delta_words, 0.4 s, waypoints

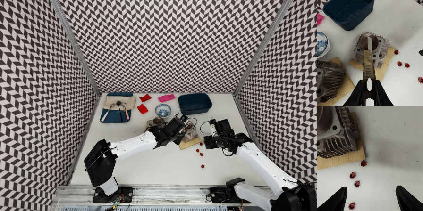R 298 777 367, -7 90 44, 99 -1 17, 74. L 111 738 399, 46 73 51, 74 0 -67, 23. Camera 899, -1 78 63, 100 1 0

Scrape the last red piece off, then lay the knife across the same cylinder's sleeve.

R left 30 down 49 near 44 tipnear 7 ccw 6 tipright 1 close 38 L right 50 down 18 away 56 tipaway 2 cw 1 tipright 2 close 15
